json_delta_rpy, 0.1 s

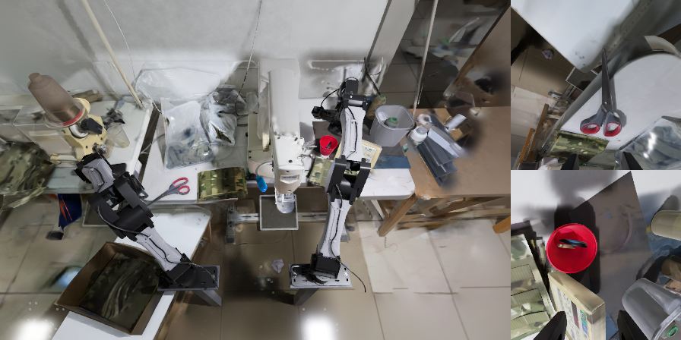R 510 -342 189, 39 -13 -91, 78 -48 40, 44. L 288 416 106, 20 -31 -93, 83 56 -1, 35. Camera -192 -28 985, 54 1 -84, -1 -100 -3

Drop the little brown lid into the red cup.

{"right": {"position": {"x": -0.2, "y": 0.3, "z": 0.3}, "rotation": {"roll": -0.1, "pitch": 0.0, "yaw": 0.1}}}
